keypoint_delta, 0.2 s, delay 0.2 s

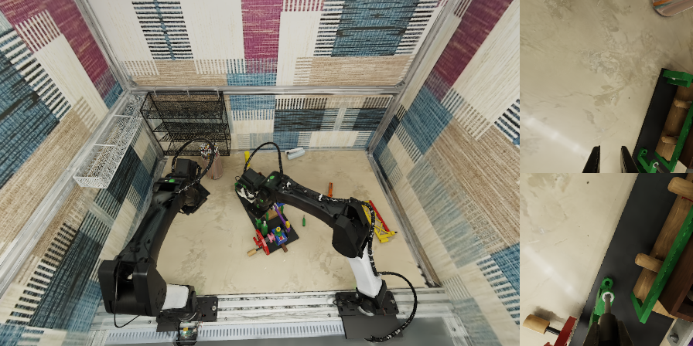R -13 768 422, -19 97 17, 65 -1 76, 14. L -225 701 426, 3 92 39, 68 -30 66, 16. Camera 889, 0 78 63, 100 0 0

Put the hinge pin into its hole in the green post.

R499520501504498515486498493 L500500500497502496503499502
